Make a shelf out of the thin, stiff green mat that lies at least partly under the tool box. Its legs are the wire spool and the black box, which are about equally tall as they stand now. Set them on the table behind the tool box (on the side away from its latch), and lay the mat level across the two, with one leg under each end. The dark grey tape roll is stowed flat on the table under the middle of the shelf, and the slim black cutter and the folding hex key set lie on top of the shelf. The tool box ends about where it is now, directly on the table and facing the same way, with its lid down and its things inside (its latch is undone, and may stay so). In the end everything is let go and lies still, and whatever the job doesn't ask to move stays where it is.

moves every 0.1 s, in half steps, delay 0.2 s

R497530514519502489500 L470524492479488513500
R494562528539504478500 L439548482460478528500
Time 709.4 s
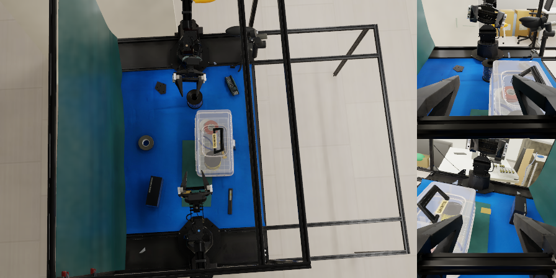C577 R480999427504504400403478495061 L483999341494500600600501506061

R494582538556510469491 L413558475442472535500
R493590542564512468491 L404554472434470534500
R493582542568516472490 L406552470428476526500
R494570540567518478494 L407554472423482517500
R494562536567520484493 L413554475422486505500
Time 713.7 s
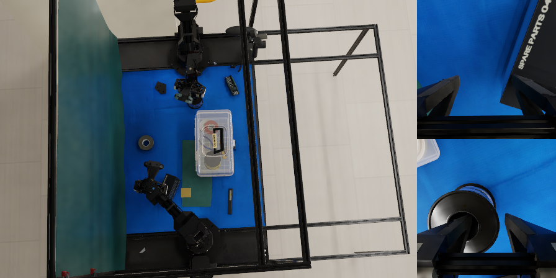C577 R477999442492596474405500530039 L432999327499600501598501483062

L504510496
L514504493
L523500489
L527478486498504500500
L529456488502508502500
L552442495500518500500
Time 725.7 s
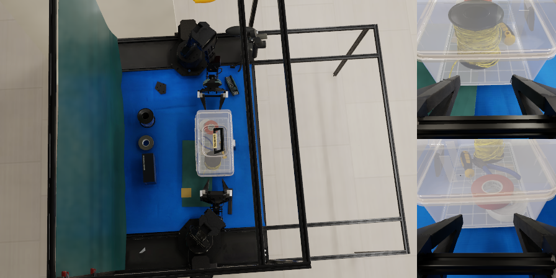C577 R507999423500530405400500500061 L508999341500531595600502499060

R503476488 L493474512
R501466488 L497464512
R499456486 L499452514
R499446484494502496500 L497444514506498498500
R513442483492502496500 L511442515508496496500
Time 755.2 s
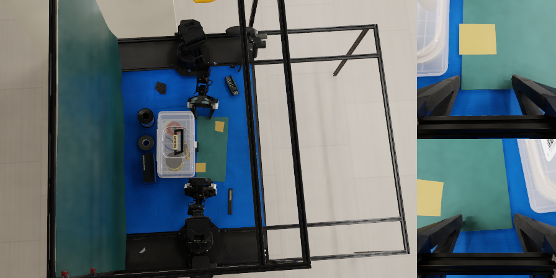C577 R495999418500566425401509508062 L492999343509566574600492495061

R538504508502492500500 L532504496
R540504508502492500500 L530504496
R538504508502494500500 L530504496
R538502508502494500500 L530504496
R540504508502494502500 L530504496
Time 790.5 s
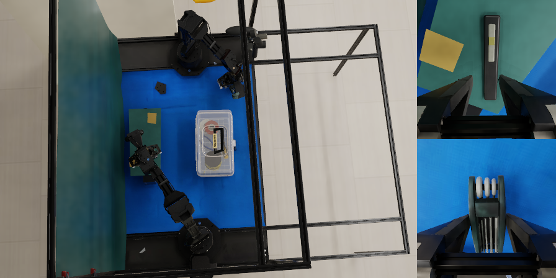C577 R531999464497600502407498463042 L425999364496600509589499546030

R504494498 L502496504
R502496498
hold
hold
hold
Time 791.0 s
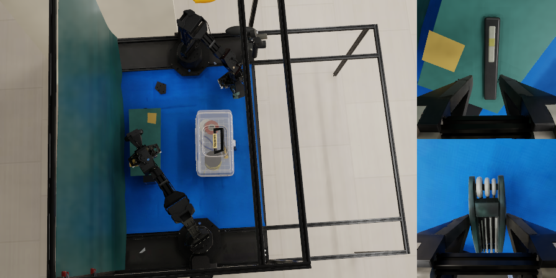C577 R532999463498600501407499463042 L425999364496599510588499547030

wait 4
R477472485 L512488471500500500507
R452442467 L524476439500500500507
R421416447500504500490 L538464402498500498513
R402404436502508500490 L543466380496500498510
R386412435502508500490 L544466368496498498514
R376422436502506500490 L542466364496496496510
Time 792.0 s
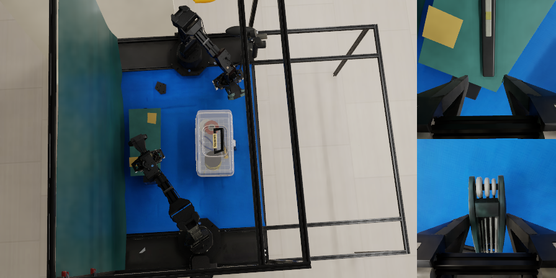C577 R526999459499600501408499462042 L429999358494599512589500545040

R365444440500506500490 L539474380496498496511
R357460443500508500490 L536482394494498496507
R351478445502508500490 L522502433492498496500
R349488445502506500490 L510514467494498494500
R349496445502506500490 L503522484492498494500
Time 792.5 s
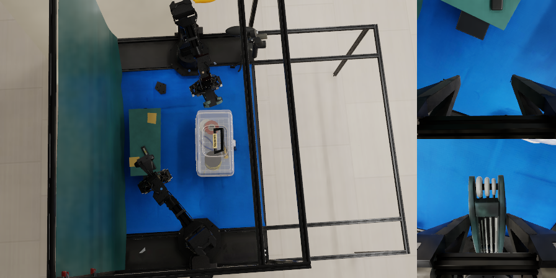C577 R495999444500600502406500465042 L439999331493599514589500545060

R349500445502506500490 L499522490492498494500
R351504441502508500490 L499522490494500494500
R352506437504508500490 L498522492494498496500
R356514425502506498490 L498520494494498496500
R361518417 L500514496
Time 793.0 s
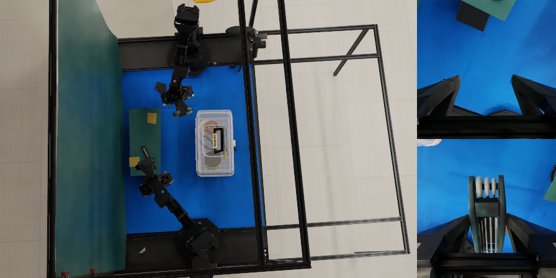C577 R465999433500600501405500468042 L440999329494599513589500545060

R371526408502504498490 L500508498
R378530400
R401534414500504498490
R422536431
R454540461
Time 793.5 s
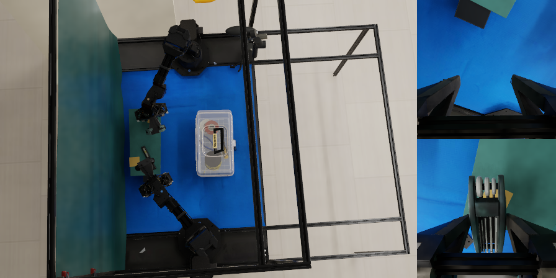C577 R435999414500600502404501471042 L440999328496599511589499546060

R477546483
R492536494
R498528500
R502526506
R502526506
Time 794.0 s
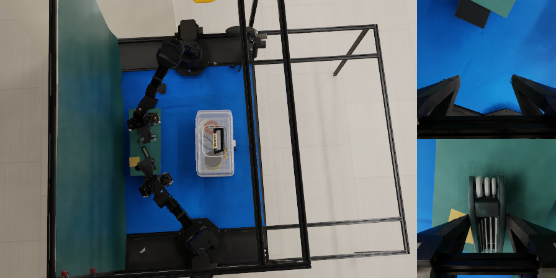C577 R425999404500600501404500472042 L440999328496599511589499546060

R502518506
R502514508
R502510506502500498514
R502510506502500498513
R502508508502500498511
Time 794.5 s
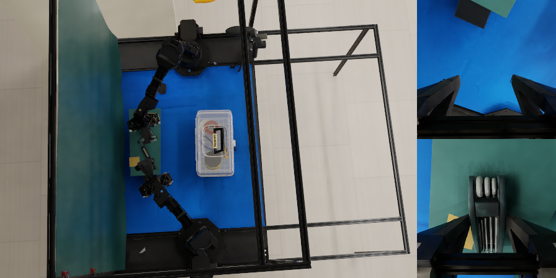C577 R425999404500600501404500472042 L440999328496599511589499546060

R502508508
R502508506
R500506504
R500504502
R498470498
